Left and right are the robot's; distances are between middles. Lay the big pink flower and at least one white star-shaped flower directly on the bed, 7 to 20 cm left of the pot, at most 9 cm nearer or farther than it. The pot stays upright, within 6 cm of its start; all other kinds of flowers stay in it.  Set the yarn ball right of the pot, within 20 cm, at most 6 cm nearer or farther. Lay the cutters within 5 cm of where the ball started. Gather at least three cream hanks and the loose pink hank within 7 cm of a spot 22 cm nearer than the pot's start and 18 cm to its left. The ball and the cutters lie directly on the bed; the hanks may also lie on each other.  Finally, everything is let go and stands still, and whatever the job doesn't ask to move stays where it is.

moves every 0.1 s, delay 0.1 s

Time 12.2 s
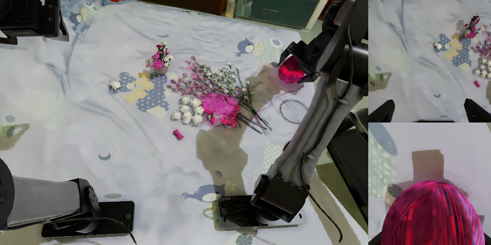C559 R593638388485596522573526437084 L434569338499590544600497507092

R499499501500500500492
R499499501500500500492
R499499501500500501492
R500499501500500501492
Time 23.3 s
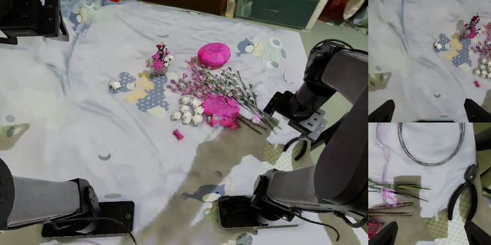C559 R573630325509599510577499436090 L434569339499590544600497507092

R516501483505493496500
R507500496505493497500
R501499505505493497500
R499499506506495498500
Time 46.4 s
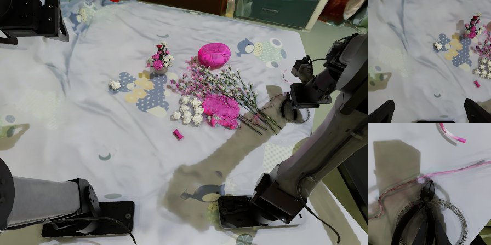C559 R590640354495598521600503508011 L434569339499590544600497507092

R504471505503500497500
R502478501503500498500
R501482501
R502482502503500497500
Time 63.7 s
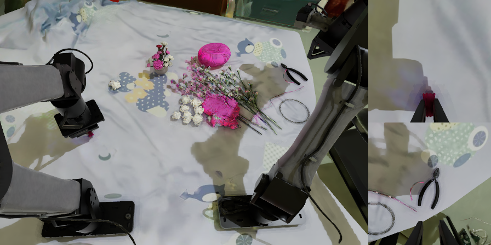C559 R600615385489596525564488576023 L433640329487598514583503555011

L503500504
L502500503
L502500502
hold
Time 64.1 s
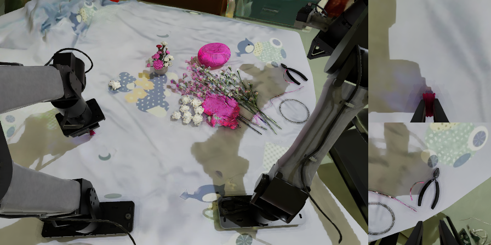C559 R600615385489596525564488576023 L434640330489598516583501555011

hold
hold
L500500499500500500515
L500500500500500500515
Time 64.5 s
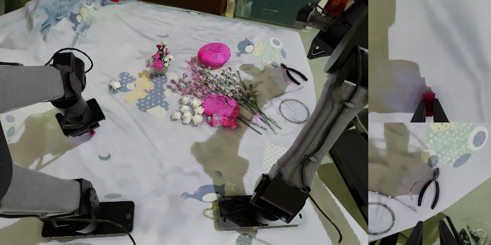C559 R600615385489596525564488576023 L434640330489598517583500555014

L500500500500500500509
hold
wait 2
L501481494497499500500
L502463488494498499500
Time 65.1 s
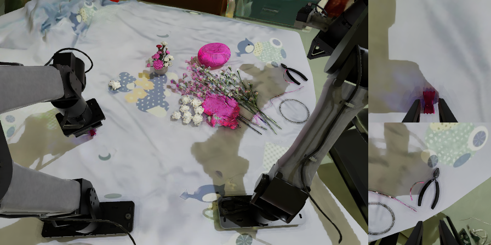C559 R600615385489596525564488576023 L434640330489598516583500555025

L504454510498495500500
L505453534503492501500
L513471556502489501500
L518489567499487500500
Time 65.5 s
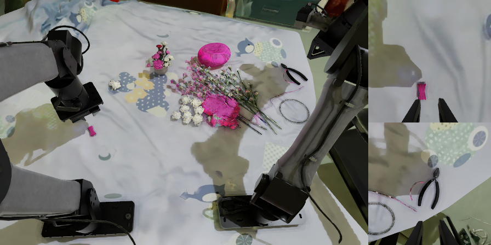C559 R600615385489596525564488576023 L436628337489598518582499557025

L518499570497487501500
L516499570497487502500
L512494563500490503500
L509493556501493504500
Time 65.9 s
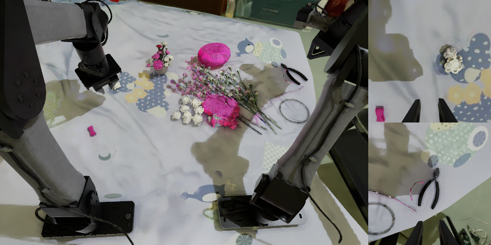C559 R600615385489596525564488576023 L444629363491598516578497563025

L503494529499495505500
L498495510498496505500
L495496497497496505500
L494496496497497504500
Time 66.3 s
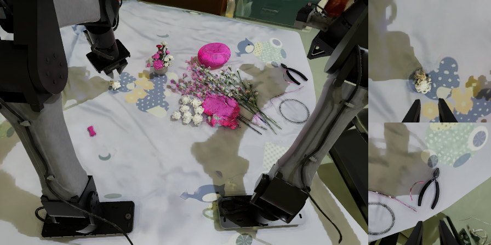C559 R600615385489596525564488576023 L447629374491598518577496564025

L494496498498497504500
L495496499499497504500
L495496500499498504500
L497498500499499503500
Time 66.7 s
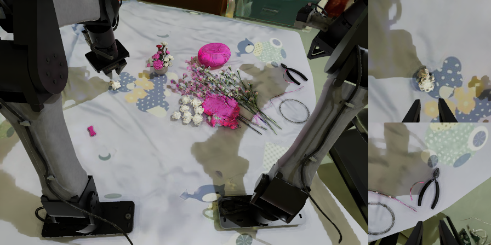C559 R600615385489596525564488576023 L446628373489598516575498566025

hold
hold
hold
hold
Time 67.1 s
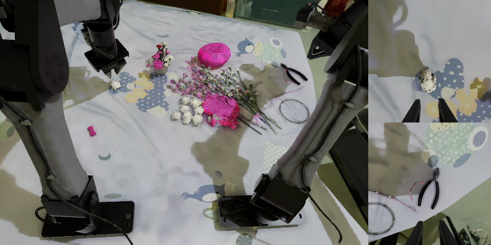C559 R600615385489596525564488576023 L445628373486598515575500566025

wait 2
L498513505503500499510
L495526509505500499510
L495534505503500499506
L496538500501500500500
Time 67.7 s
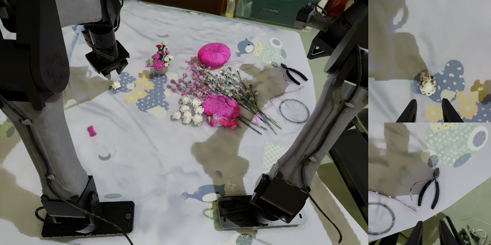C559 R600615385489596525564488576023 L445631374486598515575500566034

L497529498500501500500
L497520498500500500500
L497512499
L497509499
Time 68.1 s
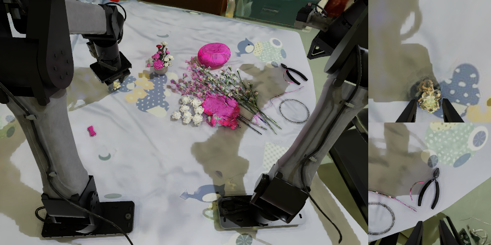C559 R600615385489596525564488576023 L445639373486598514575501566035

L497507498
L497507497
L497508497
L498506498
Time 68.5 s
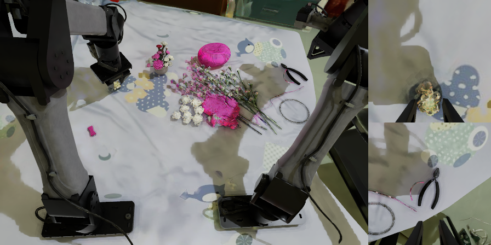C559 R600615385489596525564488576023 L445640373486598514575501566035

L498503500
L498501501
L498500500
L498500499
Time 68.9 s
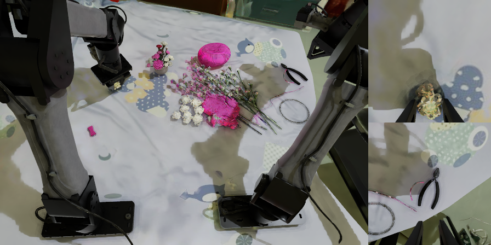C559 R600615385489596525564488576023 L445641373486598515575501566035

L498500499
hold
hold
hold
hold
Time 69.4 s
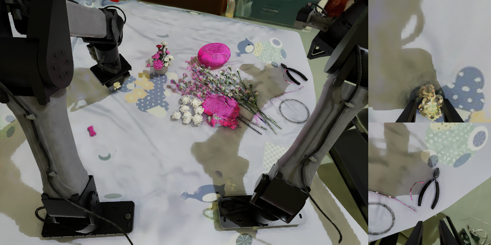C559 R600615385489596525564488576023 L445641373486598514574501567035

hold
L500500500500500500495
L499499500500500500495
L499499500500500500492
L499499500500500500492
L500499501500500500492
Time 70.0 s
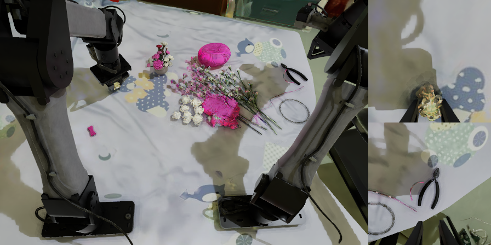C559 R600615385489596525564488576023 L444641373486598514574501567029

L500499501501500500492
L500499501501500500492
L500499501501500500492
L500499500500500500495
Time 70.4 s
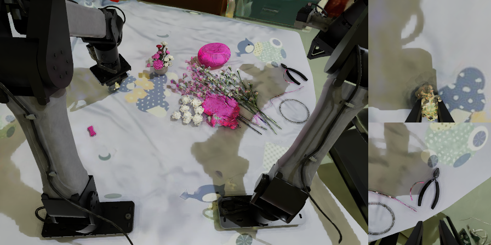C559 R600615385489596525564488576023 L444641373486598514574501567020

L500499500500500500495
L500482495498500500506
L500465490496501500500
L498454489499501500500
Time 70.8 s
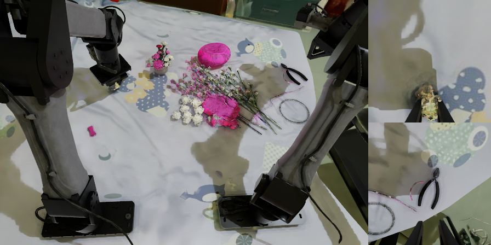C559 R600615385489596525564488576023 L444641373486598514574501567020

L496445489504502500500
L489454471507503500500
L483467453507503499500
L480487438504503499500
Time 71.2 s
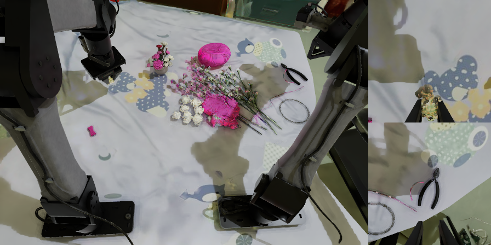C559 R600615385489596525564488576023 L442630366486598515576501565020

L481496443504502499500
L489508464506502499500
L494517481508502498500
L500520496507502498500
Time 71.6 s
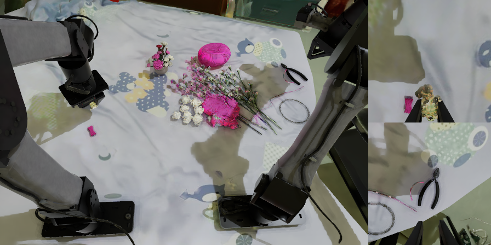C559 R600615385489596525564488576023 L434632344485598511575504566020

L502518503506501498500
L504510508506501497500
L505509506504501497500
L505507504502501497500
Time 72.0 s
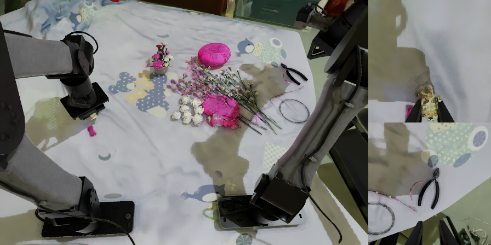C559 R600615385489596525564488576023 L434638341484598513575504566020

L505504503502500497500
L505502503502500497500
L505501503502500497500
L505500503501500497500
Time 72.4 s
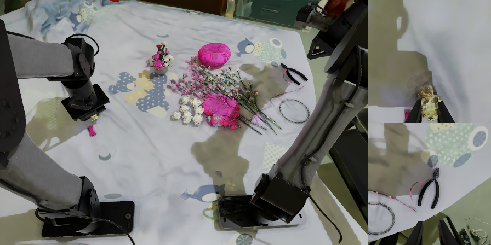C559 R600615385489596525564488576023 L434640341484598513576503565020

L505500503501500497500
L505500502501500497500
L504500502
L503500502
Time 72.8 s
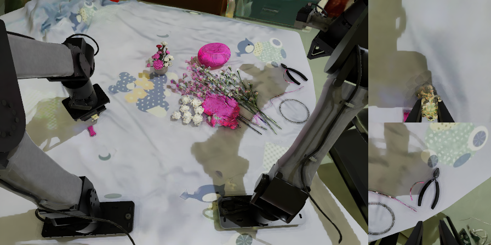C559 R600615385489596525564488576023 L434640341485598514576502565020

L502500501
hold
hold
hold
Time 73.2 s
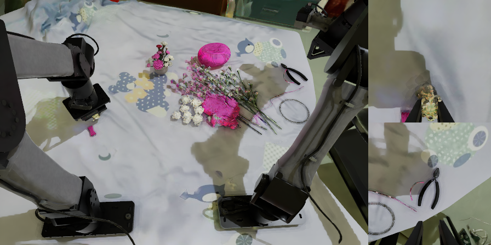C559 R600615385489596525564488576023 L435640342487598514576501565020

L500500500500500500515
L500500500500500500515
L500500500500500500509
hold
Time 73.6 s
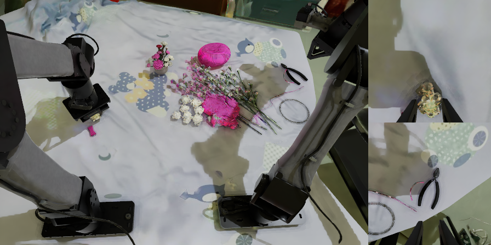C559 R600615385489596525564488576023 L435640342487598514576501565033

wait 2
L501483493496501500500
L503466485493503499500
L514457492494515499500
L525453499497528499500
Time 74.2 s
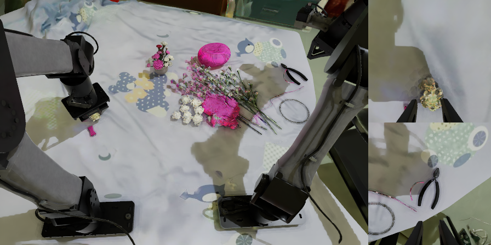C559 R600615385489596525564488576023 L435637341487599511576502565033

L540466502497542499500
L553480501495551498500
L555488498495555498500
L552491499495556498500
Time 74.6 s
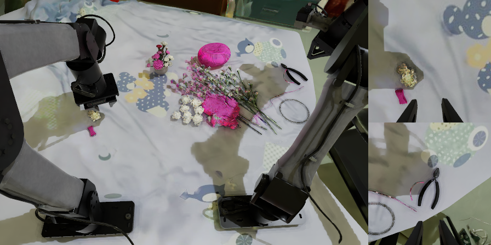C559 R600615385489596525564488576023 L447629343493599513595502532033

L549493499496556498500
L548495500497556497500
L548496499498557497500
L548496499499557496500
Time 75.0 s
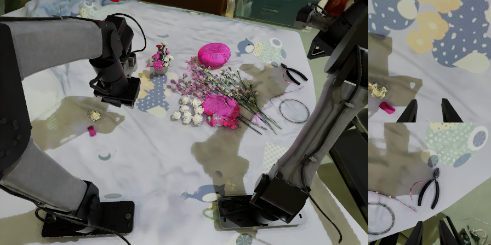C559 R600615385489596525564488576023 L462628343502599512598501479033

L550496500501557496500
L552495500502557495500
L555495501504556495500
L558495502505554494500
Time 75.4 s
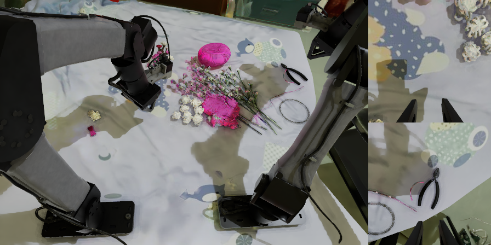C559 R600615385489596525564488576023 L477629343510599508572499431033

L556496503505545495500
L552496503504535495500
L536495503503523496500
L521494503502513496500
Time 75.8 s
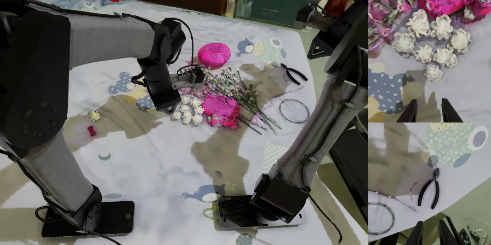C559 R600615385489596525564488576023 L492630343515599505538499408033

L510494502502507497500
L508494502501505497500
L507494502501504497500
L507494502501504498500
